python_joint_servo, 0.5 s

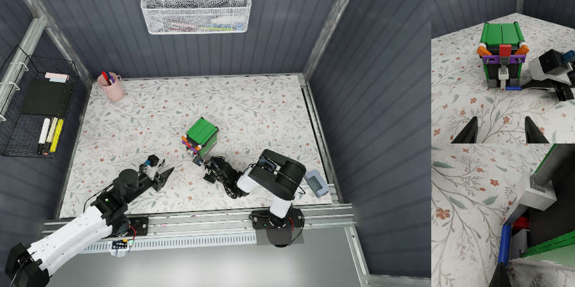R joints 54 101 21 48 9 -17, 246 -17 19, 63 58 -52, 77 -55 32, 0. L joints -43 32 10 1 -1 0, 196 117 133, 68 -65 -35, -69 -72 0, 48. Camera -146 -48 965, 46 -3 -89, -5 -100 0
right.servo_j([0.942, 1.755, 0.372, 0.829, 0.158, -0.294])
right.gripper.move(0.000)
left.servo_j([-0.756, 0.560, 0.170, 0.026, -0.010, 0.001])
left.gripper.move(0.048)

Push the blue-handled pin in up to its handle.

right.servo_j([0.936, 1.764, 0.379, 0.827, 0.154, -0.295])
